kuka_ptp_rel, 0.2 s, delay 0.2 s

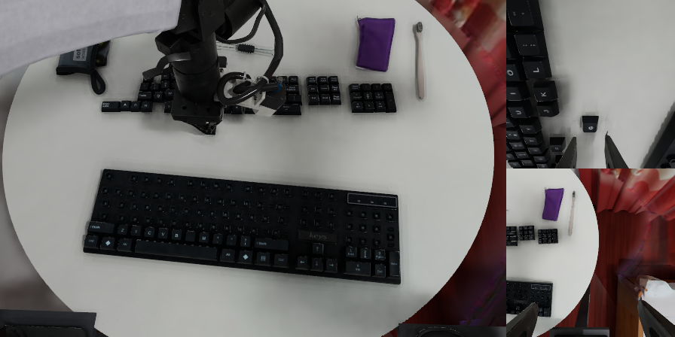R joints -13 79 98 -84 -7 -10, 280 -354 295, 45 2 -89, -1 -100 -3, 92. L joints -35 124 97 -65 0 56, 335 77 35, -1 2 -100, -100 2 1, 24. Camera 26 -13 535, 42 3 -91, 3 -100 -2

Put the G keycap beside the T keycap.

L: PTP_REL {A1 -0.06, A2 0.05, A3 -0.09, A4 0.10, A5 0.00, A6 -0.06}
L: GRIP(23.5)
